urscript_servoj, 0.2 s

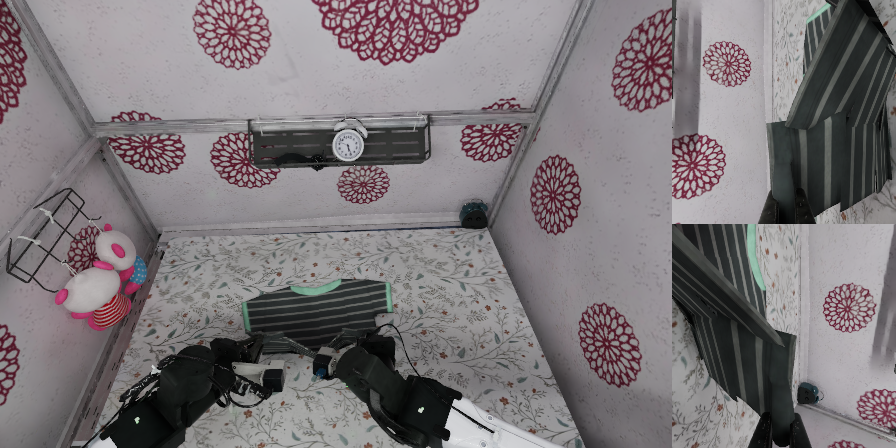R joints 58 66 52 -29 43 -52, 256 -104 218, 87 9 -49, 50 -3 87, 11. L joints -39 50 37 -12 -8 70, 255 118 220, 78 -47 -41, -48 -3 -88, 11. Camera -61 -44 887, 69 -1 -72, -3 -100 -2
servoj([1.0093, 1.1558, 0.9004, -0.5085, 0.7419, -0.9033]) # right
rq_move(223) # right
servoj([-0.6863, 0.8744, 0.6375, -0.2076, -0.1338, 1.2208]) # left
rq_move(224) # left

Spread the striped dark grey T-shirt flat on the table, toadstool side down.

servoj([1.0876, 1.1397, 0.8437, -0.6547, 0.7925, -0.7407]) # right
rq_move(255) # right
servoj([-0.7632, 0.8004, 0.5637, -0.2968, -0.2061, 1.1307]) # left
rq_move(255) # left
